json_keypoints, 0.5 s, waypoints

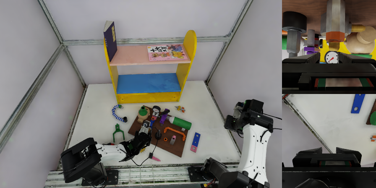R 189 -425 220, 36 -23 -91, 48 87 -3, 32. L 241 18 90, 78 -45 -45, 48 87 -3, 31. Camera -118 62 877, 65 -1 -76, -3 -100 -2
{"right": {"points": [146.5, -396.9, 328.9, 176.5, -447.5, 221.1, 201.8, -401.6, 219.4]}, "left": {"points": [147.8, 71.6, 143.1, 253.3, 40.4, 88.8, 228.7, -3.9, 90.3]}}

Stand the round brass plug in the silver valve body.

{"right": {"points": [146.6, -397.0, 328.9, 176.5, -447.3, 221.0, 201.8, -401.8, 219.4]}, "left": {"points": [130.4, 106.6, 203.7, 213.2, 110.8, 101.7, 181.2, 11.5, 128.3]}}
